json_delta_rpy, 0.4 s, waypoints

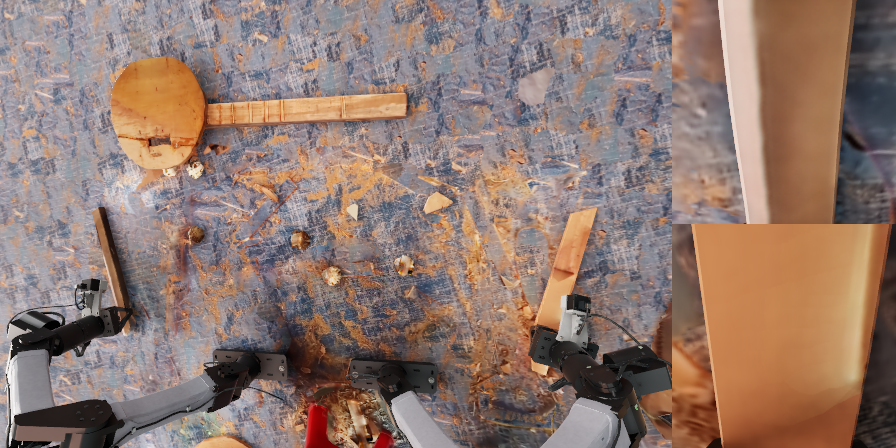R 124 -505 18, 0 0 -100, -23 -97 0, 50. L 122 534 19, -1 0 -100, 17 -98 0, 28. Camera 452 -206 803, -11 19 -98, -2 -98 -19

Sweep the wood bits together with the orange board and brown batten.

{"right": {"position": {"x": 42.4, "y": 96.9, "z": 14.5}, "rotation": {"roll": -2.7, "pitch": -1.7, "yaw": 2.6}, "grip": 0.52}, "left": {"position": {"x": 111.8, "y": 10.6, "z": 5.1}, "rotation": {"roll": -1.6, "pitch": 0.2, "yaw": -28.8}, "grip": 0.28}}
